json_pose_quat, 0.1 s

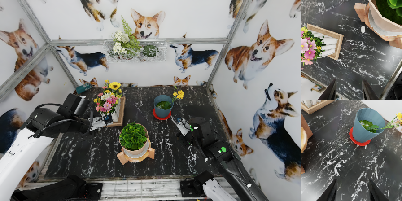R 227 -205 205, 65 30 -70, 59 -77 23, 50. L 220 192 264, 37 -20 -91, -91 -29 -31, 40. Camera -60 -50 794, 64 -1 -77, -2 -100 0
{"right": {"position": [0.227, -0.205, 0.205], "rotation": [0.019, -0.856, -0.338, -0.390], "gripper": 0.050}, "left": {"position": [0.220, 0.192, 0.264], "rotation": [0.035, -0.776, 0.593, -0.212], "gripper": 0.040}}

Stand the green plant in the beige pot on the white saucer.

{"right": {"rotation": [0.018, -0.856, -0.338, -0.390]}, "left": {"position": [0.222, 0.193, 0.264], "rotation": [0.040, -0.776, 0.592, -0.215], "gripper": 0.041}}
